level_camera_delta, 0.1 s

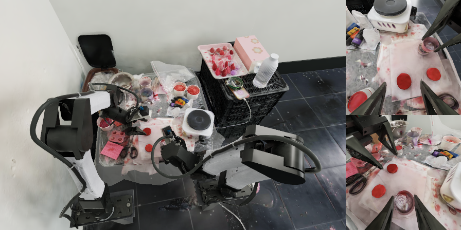R -28 728 336, -43 52 74, 87 1 50, 37. L -126 725 409, 70 71 -3, -2 -2 -100, 63. Camera 775, 0 84 54, 100 0 0

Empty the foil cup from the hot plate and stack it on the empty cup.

R504501501501501499494 L500500500500500500499
